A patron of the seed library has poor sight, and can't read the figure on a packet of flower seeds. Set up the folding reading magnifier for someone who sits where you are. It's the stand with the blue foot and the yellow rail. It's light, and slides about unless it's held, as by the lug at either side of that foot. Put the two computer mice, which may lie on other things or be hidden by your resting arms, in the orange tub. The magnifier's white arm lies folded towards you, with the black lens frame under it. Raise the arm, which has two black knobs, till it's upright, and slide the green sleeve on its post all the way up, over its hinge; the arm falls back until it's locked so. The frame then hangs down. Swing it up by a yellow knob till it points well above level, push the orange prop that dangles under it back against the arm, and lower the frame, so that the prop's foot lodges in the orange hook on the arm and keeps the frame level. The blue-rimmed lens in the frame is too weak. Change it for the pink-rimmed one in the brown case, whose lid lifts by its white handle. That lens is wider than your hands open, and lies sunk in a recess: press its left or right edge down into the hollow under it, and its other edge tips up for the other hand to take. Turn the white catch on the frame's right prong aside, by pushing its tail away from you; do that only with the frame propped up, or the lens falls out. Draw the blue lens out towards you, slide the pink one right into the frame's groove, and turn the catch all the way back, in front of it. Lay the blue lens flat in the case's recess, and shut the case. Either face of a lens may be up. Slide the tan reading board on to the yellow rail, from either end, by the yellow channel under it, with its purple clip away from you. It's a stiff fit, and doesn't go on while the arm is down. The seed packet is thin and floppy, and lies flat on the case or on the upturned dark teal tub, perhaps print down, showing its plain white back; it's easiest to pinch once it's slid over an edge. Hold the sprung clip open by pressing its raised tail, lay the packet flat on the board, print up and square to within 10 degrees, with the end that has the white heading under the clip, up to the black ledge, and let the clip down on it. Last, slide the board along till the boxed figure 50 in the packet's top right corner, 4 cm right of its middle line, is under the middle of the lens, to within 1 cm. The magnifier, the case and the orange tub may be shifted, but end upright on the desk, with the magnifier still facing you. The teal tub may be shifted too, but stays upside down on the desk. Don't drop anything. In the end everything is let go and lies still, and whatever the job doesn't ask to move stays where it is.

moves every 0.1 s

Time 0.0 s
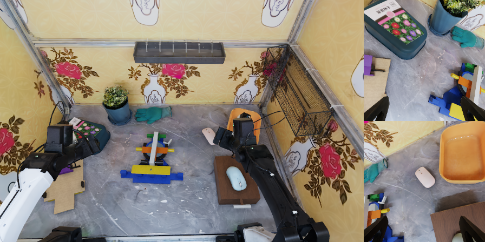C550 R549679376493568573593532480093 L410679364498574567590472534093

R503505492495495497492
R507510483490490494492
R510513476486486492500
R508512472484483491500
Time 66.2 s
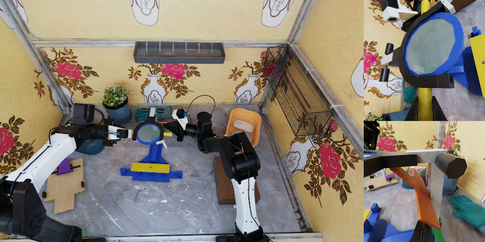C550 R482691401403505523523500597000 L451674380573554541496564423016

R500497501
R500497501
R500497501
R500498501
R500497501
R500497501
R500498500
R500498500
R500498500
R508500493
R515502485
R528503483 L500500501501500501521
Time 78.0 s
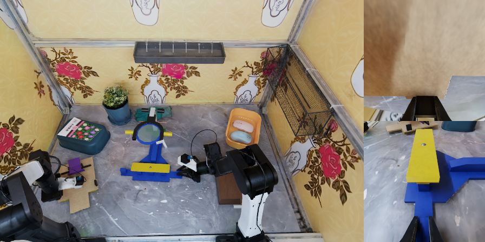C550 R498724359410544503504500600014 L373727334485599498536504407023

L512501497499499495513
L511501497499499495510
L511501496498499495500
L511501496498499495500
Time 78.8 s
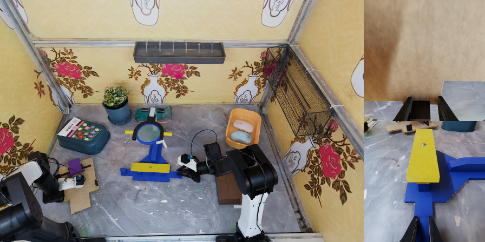C550 R498724359410544503504500600014 L376727333497600500540501408034

L501500503510502477500
L501500504510504477500
L502500504511505477500
L502501504508506484500
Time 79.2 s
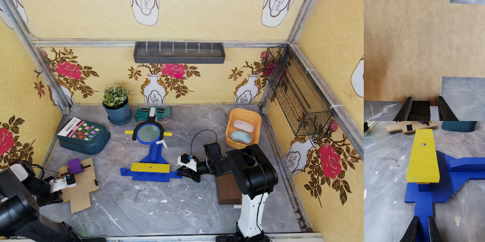C550 R498724359410544503504500600014 L376727332521597510542500409034

L502501504505506491500
L501502503503505496500
L500502503502504498500
L498502503501503500500
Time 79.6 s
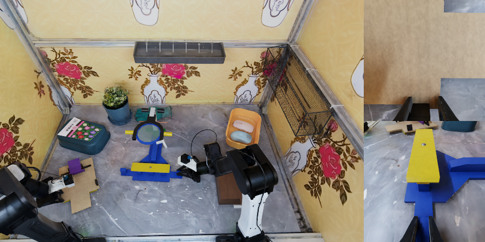C550 R498724359410544503504500600014 L378726333527595512540500408034

L497502502501503501500
L496502502
L496502502
L496502502
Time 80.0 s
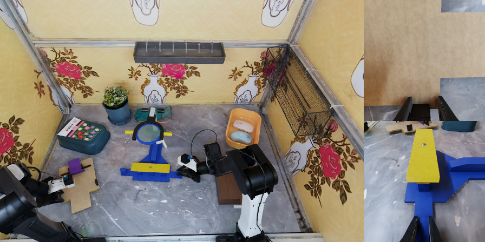C550 R498724359410544503504500600014 L378727333528595511538500407034

L496502502
L496502502
L496502502
L496502502
L495500502
L493499502500498501500
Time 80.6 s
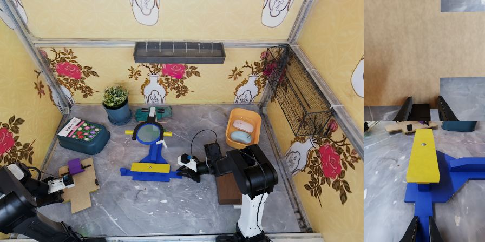C550 R498724359410544503504500600014 L378727333529595511537500407034

L490500502
L489500503501497502500
L489501503501498503500
L489501503501498504500
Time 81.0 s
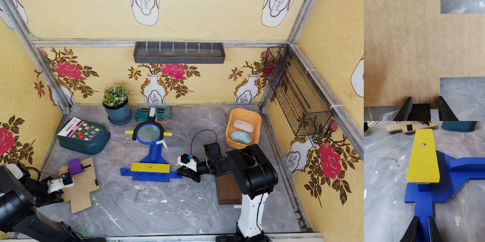C550 R498724359410544503504500600014 L378726333531595511538498408034

L489501503501498504491
L489501503501498504491
L490501502500499504482
L491500500499499504483
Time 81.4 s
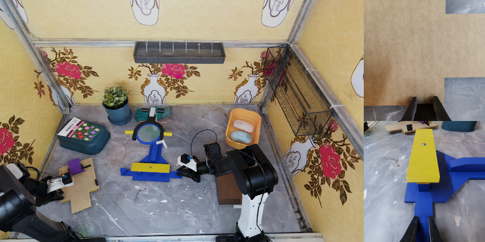C550 R498724359410544503504500600014 L377726334531594513538500408022

L492500498499499504485
L492500498499499504491
L492500499499499504491
L493500499499499504491
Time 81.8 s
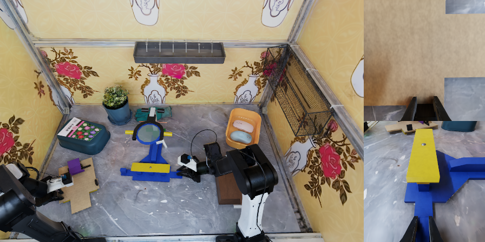C550 R499724359410544503504500600014 L377726334531594513538500408022

L493500499499499503490
L494500499499499503490
L494500500499499503490
L495500500499500503490
L495500500
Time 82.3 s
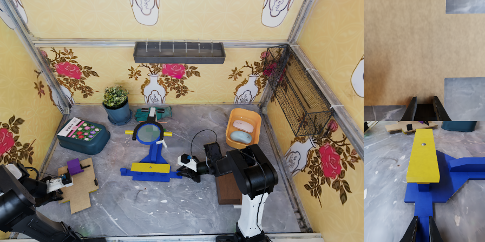C550 R499724359410544503504500600014 L376726334530595513539500408022

L496500500
L497500500
hold
hold
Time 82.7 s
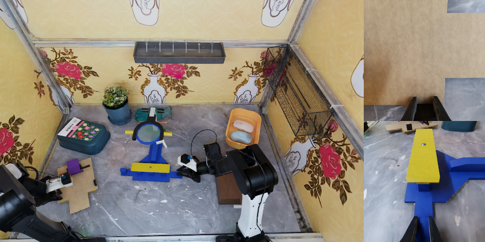C550 R499724359410544503504500600014 L376727334528595513539501408022

hold
hold
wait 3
L501493500
L501485500
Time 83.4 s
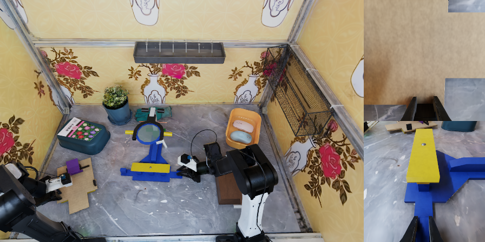C550 R499724359410544503504500600014 L375726334527596512539500408022

L502478500
L505473500
L519459512503505495490
L534445524504510492490
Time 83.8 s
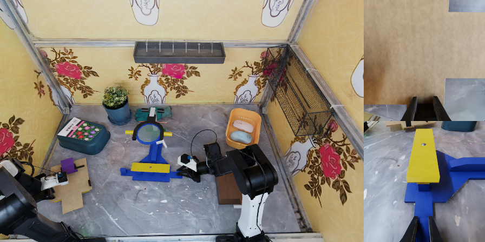C550 R499724359410544503504500600014 L371719334518598508538500408022

L546438536505515490490
L555438539504517488490
L557455533501516486490
L556470528499514485490
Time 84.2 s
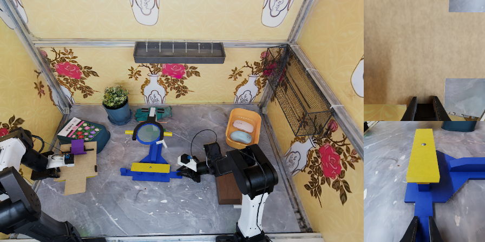C550 R499724359410544503504500600014 L380702349516598508520505402022

L553483526497514484490
L543491517498510485490
L541499519499510486490
L542506522500511486490
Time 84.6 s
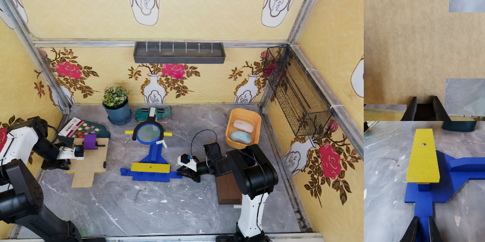C550 R499724359410544503504500600014 L388701356518598502509501400022

L544511527500512486490
L539509524501511487490
L538505517503507487490
L537501511504504487490
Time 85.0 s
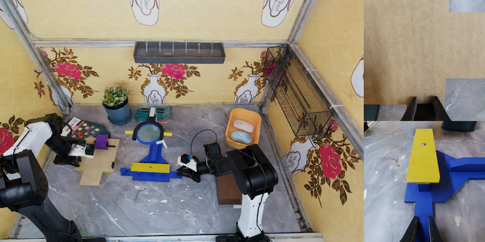C550 R499724359410544503504500600014 L394706362518598498499498400022

L538501508503503487490
L539503505502503487490
L536503501501502486490
L533503500500502486490
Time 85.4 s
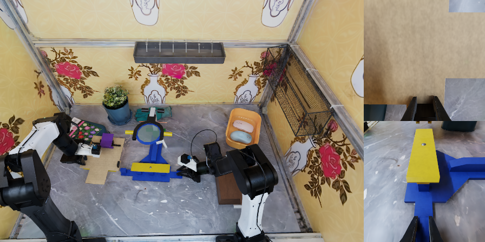C550 R499724359410544503504500600014 L399708364518598499497500400022

L531501500500501486490
L532501500501502486490
L533502499500502486490
L533502498500503486490
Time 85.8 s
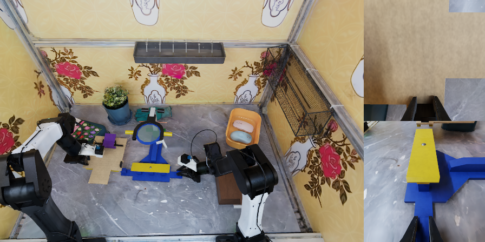C550 R499724359410544503504500600014 L402709365517598500497500400022

L529500498500502486490
L526499498500502486490
L524498497500502486490
L524498496500502486490
